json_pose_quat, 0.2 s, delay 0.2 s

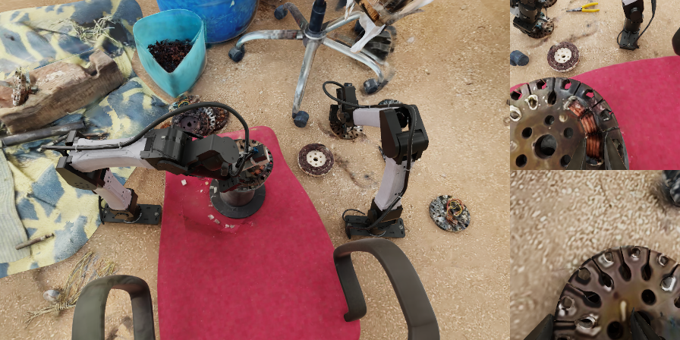R 468 -340 32, 64 -13 -76, -9 -99 9, 60. L 34 6 329, 21 -66 -73, -97 -25 -6, 14. Camera -294 -22 1043, 43 2 -90, 5 -100 0
{"right": {"position": [0.468, -0.340, 0.032], "rotation": [0.059, 0.937, -0.029, 0.343], "gripper": 0.060}, "left": {"position": [0.034, 0.006, 0.329], "rotation": [0.206, 0.727, -0.579, 0.308], "gripper": 0.014}}

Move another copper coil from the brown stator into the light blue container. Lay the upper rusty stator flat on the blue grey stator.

{"right": {"position": [0.467, -0.336, 0.069], "rotation": [0.047, 0.935, -0.034, 0.349], "gripper": 0.019}, "left": {"position": [0.032, 0.002, 0.362], "rotation": [0.215, 0.727, -0.571, 0.315], "gripper": 0.000}}
